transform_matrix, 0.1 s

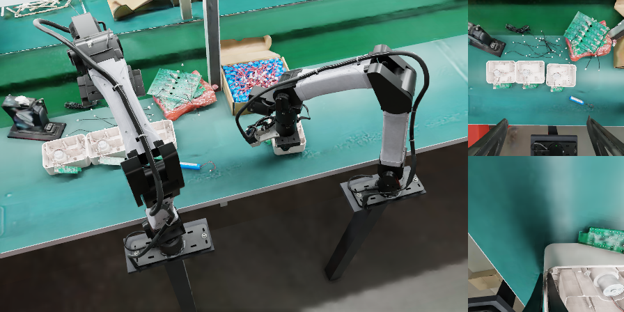R 193 -71 45, 1 -8 -100, 99 -16 2, 3. L 273 353 301, 44 0 -90, -1 -100 -1, 92. Camera -443 269 1004, 55 -16 -82, -27 -96 0
right matrix: 0.159 0.987 0.010 0.193 0.984 -0.157 -0.084 -0.071 -0.082 0.023 -0.996 0.045; gripper: 0.003
left matrix: 0.898 -0.008 0.440 0.273 -0.011 -1.000 0.004 0.353 0.440 -0.008 -0.898 0.301; gripper: 0.092

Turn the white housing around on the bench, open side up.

right matrix: -0.138 0.990 -0.002 0.176 0.990 0.138 -0.023 -0.056 -0.023 -0.005 -1.000 0.049; gripper: 0.000
left matrix: 0.898 -0.008 0.441 0.273 -0.011 -1.000 0.004 0.353 0.441 -0.008 -0.898 0.301
